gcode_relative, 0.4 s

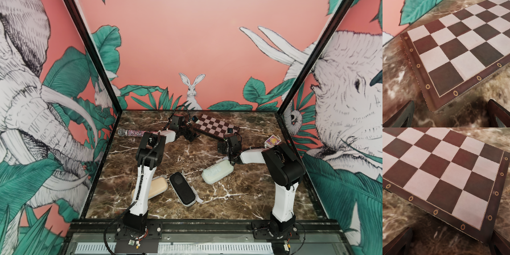R 453 -153 17, 75 -6 -66, -2 -100 7, 92. L 562 50 16, 50 -67 -55, -83 -55 -8, 91. Camera -129 87 894, 63 -2 -78, 0 -100 2

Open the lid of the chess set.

T1 G91 G1 X11.5 Y20.8 Z5.7 A-0.2 B0.1 C-0.2 S92.3
T2 G91 G1 X-9.5 Y-17.2 Z8.5 A0.0 B0.2 C0.0 S92.7
